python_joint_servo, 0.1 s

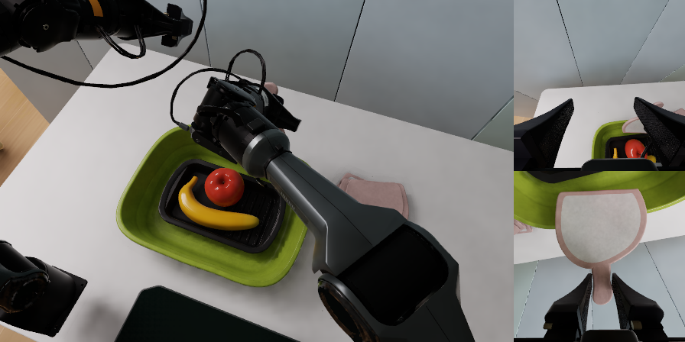R joints 58 129 -110 -44 57 -95, 415 76 194, 68 -1 -73, 14 98 11, 33. L joints -11 78 -63 16 28 -21, 416 254 325, 77 -10 -63, -7 -100 7, 94. Camera 24 -58 700, 44 17 -88, 35 -94 0
right.servo_j([1.008, 2.256, -1.915, -0.773, 0.995, -1.658])
right.gripper.move(0.033)
left.servo_j([-0.199, 1.361, -1.106, 0.275, 0.485, -0.366])
left.gripper.move(0.094)

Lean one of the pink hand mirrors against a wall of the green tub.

right.servo_j([1.035, 2.299, -1.980, -0.824, 1.008, -1.703])
right.gripper.move(0.000)
left.servo_j([-0.199, 1.361, -1.108, 0.274, 0.485, -0.366])
